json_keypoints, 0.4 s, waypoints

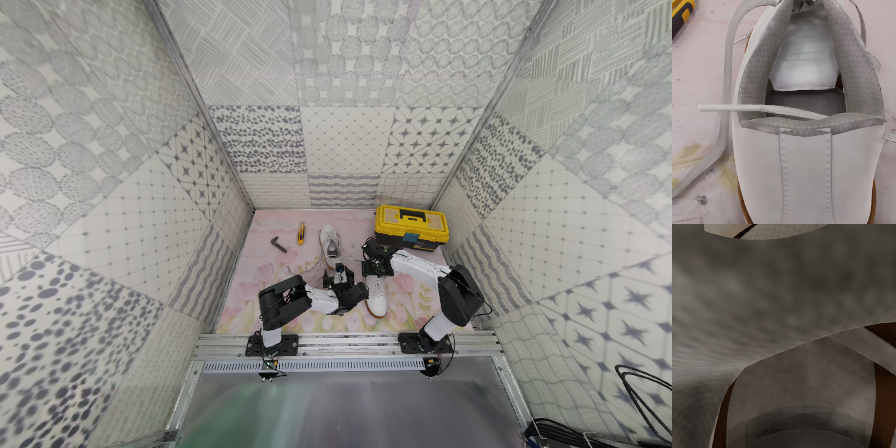R 282 -133 71, 22 -1 -98, -1 -100 1, 90. L 279 51 93, 94 19 -29, 18 -98 -6, 91. Camera -101 65 913, 63 -2 -78, -1 -100 1
{"right": {"points": [255.4, -131.9, 188.4, 282.2, -78.4, 70.8, 281.2, -188.0, 71.8]}, "left": {"points": [166.7, 28.2, 128.5, 289.2, -2.9, 90.0, 268.8, 105.8, 96.5]}}

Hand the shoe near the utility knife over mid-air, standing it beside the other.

{"right": {"points": [256.3, -132.9, 203.8, 287.1, -80.0, 86.7, 284.0, -190.7, 88.2]}, "left": {"points": [193.7, 30.4, 74.8, 320.3, -2.5, 56.0, 300.5, 106.5, 58.5]}}
